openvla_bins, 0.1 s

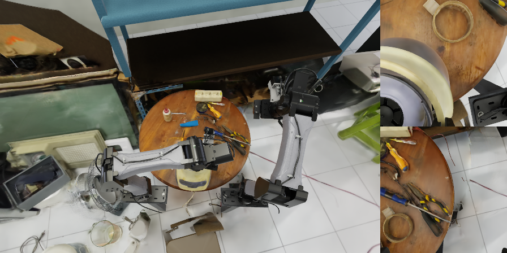R 297 -59 758, 0 -1 100, 100 2 0, 92. L 68 130 779, 21 15 97, 96 14 -23, 4. Camera 958, -1 -46 -89

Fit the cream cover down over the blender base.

128 128 128 128 128 128 255 126 130 131 127 125 130 0
